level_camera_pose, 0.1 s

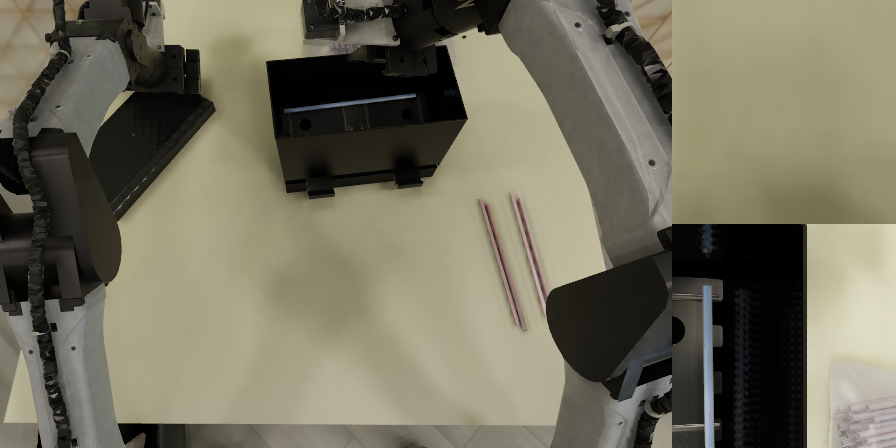R 41 421 386, -53 78 35, -13 -48 87, 23. L -247 627 502, -1 85 53, 100 0 2, 91. Camera 641, 4 93 37, 100 -4 0
R510605347447578535487452587023 L438657375499585553600500502091

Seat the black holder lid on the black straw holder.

L438659374500586551600500501091
